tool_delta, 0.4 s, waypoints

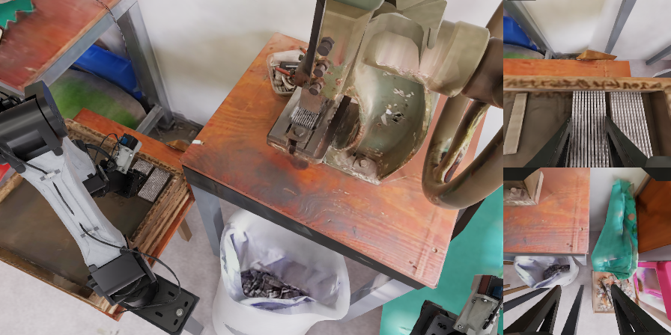R 323 636 71, 29 77 57, 89 0 -45, 71. L -309 846 450, 27 78 57, 90 0 -43, 45. Camera 726, 0 87 49, 100 0 0

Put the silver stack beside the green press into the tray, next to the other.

R500500500500501500499 L497503500500499500489
